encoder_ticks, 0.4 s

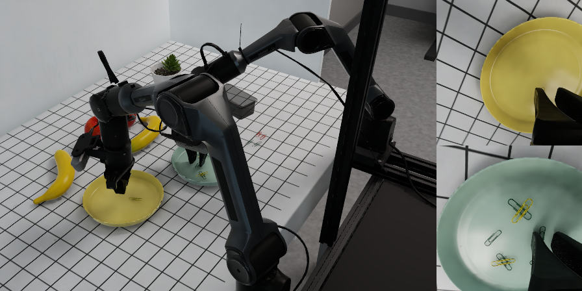R joints 43 127 -95 -1 57 -56, 325 16 15, 0 7 -100, 99 17 1, 19. L joints -11 113 -81 -1 59 -38, 389 226 53, 8 -2 -100, 49 -87 6, 19. Camera -249 799 776, 44 -67 -59, -83 -55 1
2539,3489,968,2042,2702,1409,19,1919,3334,1130,2035,2721,1611,19

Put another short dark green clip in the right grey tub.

2540,3486,947,2041,2716,1408,0,1919,3334,1130,2035,2721,1611,20
